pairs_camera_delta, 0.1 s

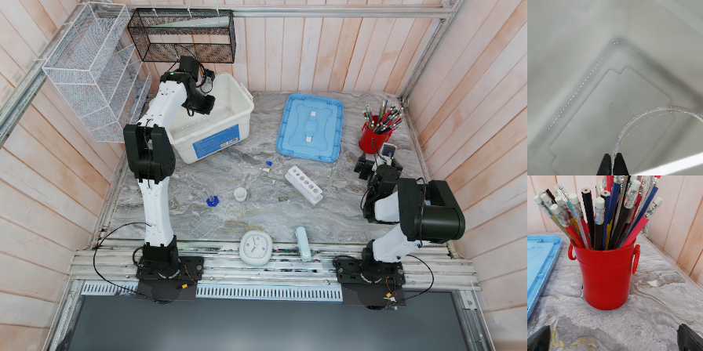R 391 -59 941, 31 -69 66, 95 25 -19, 92. L -208 -244 1016, 17 7 98, 93 32 -18, 3. Camera 880, -1 -52 -86

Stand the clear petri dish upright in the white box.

R: position x=+0 y=+0 z=+0 rotation rx=+0.1 ry=+0.0 rz=+0.1 | L: position x=+6 y=+6 z=+46 rotation rx=-1.7 ry=-2.8 rz=-3.8 grip=-3
